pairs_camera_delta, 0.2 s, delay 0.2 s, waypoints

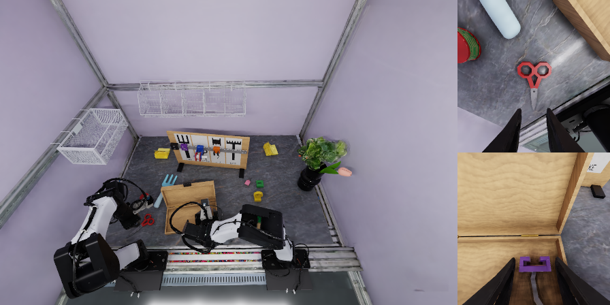R -106 292 870, -10 -28 96, 99 -10 8, 58. L -428 317 804, 0 64 77, 71 54 -45, 36. Camera 886, -1 -63 -77

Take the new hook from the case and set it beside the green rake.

R: position x=+0 y=+3 z=+1 rotation rx=-0.6 ry=-0.2 rz=-0.4 grip=-18 | L: position x=+0 y=+1 z=+0 rotation rx=+0.0 ry=-0.4 rz=+0.3 grip=+1
